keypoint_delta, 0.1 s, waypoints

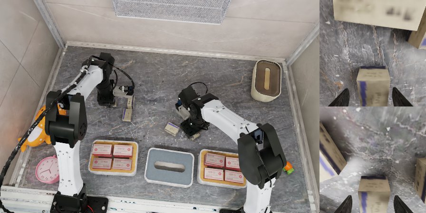R 155 886 335, 0 100 0, 83 0 56, 57. L -203 885 475, 1 100 2, 8 2 -100, 57. Camera 917, 2 89 45, 100 -2 0

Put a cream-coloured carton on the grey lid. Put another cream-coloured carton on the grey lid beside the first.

R503505499504499503493500494 L501505498498500507499502490
